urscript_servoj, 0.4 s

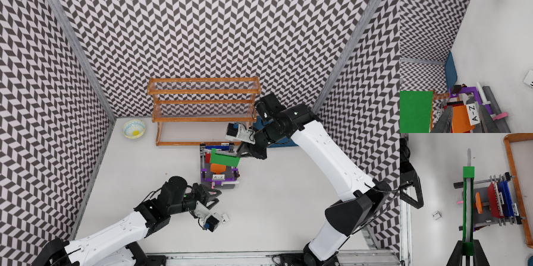R joints 27 99 110 -80 -27 -48, 298 -65 272, 7 55 -83, 99 -16 -2, 14. L joints -47 59 28 6 21 82, 185 19 170, 30 -87 -39, -42 25 -87, 33. Camera -104 64 875, 64 1 -77, -1 -100 -2
servoj([0.4798, 1.7328, 1.9285, -1.3916, -0.4697, -0.8434]) # right
rq_move(218) # right
servoj([-0.8172, 1.0289, 0.4920, 0.1019, 0.3741, 1.4362]) # left
rq_move(165) # left

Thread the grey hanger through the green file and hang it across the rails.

servoj([0.5063, 1.8356, 2.0128, -1.2841, -0.3902, -0.9770]) # right
rq_move(255) # right
rq_move(164) # left
